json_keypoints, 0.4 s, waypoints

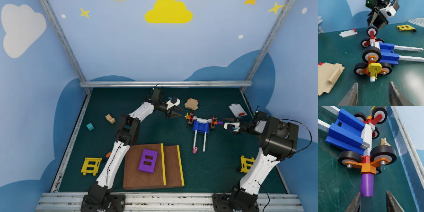R 421 -351 53, 56 72 -41, 69 -13 72, 39. L 482 -87 70, -19 -95 -25, -98 21 -3, 44. Camera -126 36 892, 63 1 -78, 0 -100 -1
{"right": {"points": [353.3, -437.2, 101.8, 400.7, -347.2, 31.6, 441.3, -355.0, 73.9]}, "left": {"points": [505.5, 26.5, 99.8, 451.2, -80.9, 69.3, 513.6, -94.1, 71.2]}}

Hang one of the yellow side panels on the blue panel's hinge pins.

{"right": {"points": [350.6, -438.0, 99.8, 397.6, -347.8, 29.3, 439.2, -356.0, 72.4]}, "left": {"points": [504.2, 24.7, 99.0, 450.2, -82.8, 68.3, 512.7, -95.7, 70.0]}}
